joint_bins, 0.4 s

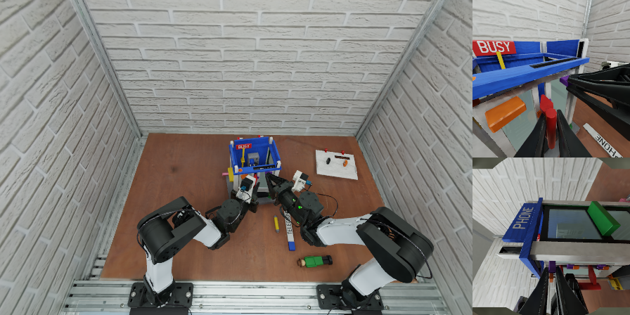R joints 39 92 27 65 5 88, 345 -51 198, 84 55 0, 2 -2 -100, 9. L joints -49 107 33 72 -19 -1, 336 -3 162, 86 -50 -2, -50 -87 0, 13. Camera -121 68 897, 62 0 -78, 1 -100 1

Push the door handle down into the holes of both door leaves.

128 128 128 128 128 128 0 128 127 128 127 128 128 35
